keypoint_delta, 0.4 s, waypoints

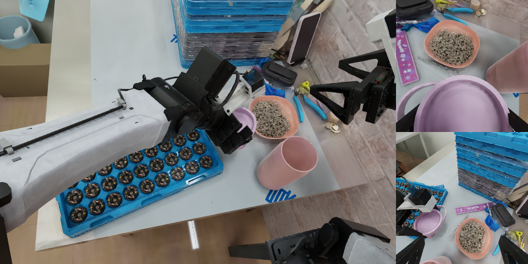R 265 298 268, -58 52 63, 74 2 67, 94. L 133 456 254, 68 70 23, 46 -15 -88, 88. Camera 566, 9 89 45, 99 -10 0

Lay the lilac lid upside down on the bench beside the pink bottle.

R499499499497499497503499503 L525533498468530511496502488
